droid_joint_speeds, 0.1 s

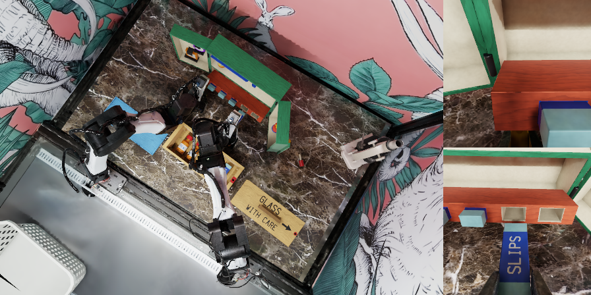R joints 46 111 74 -12 36 34, 409 -30 108, 79 -4 -61, -5 -100 0, 25. L joints -24 119 55 36 -19 -9, 489 137 45, 88 -7 -46, -7 -100 0, 14. Camera 203 -116 1229, 10 7 -99, 53 -85 0

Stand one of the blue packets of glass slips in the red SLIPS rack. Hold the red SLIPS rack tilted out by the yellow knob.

[0.02, 0.00, 0.00, -0.01, 0.02, 0.02, 0.83, 0.00, 0.01, -0.02, 0.03, 0.00, 0.00, 1.00]
